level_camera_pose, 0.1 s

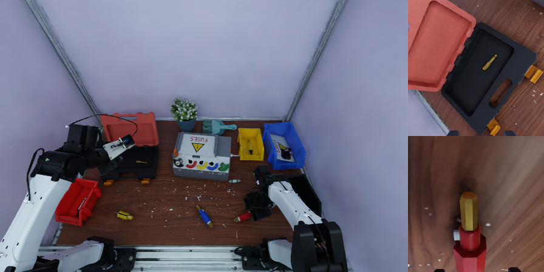R 186 829 270, -20 98 -8, 33 -1 -94, 46. L -324 584 401, 11 77 63, 53 49 -69, 33. Camera 877, -1 77 64, 100 1 0
R546707317480598492533499406046 L419646350511577563553549431033

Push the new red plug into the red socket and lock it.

R546710319480598493532500405047 L419646350511577563553549431034
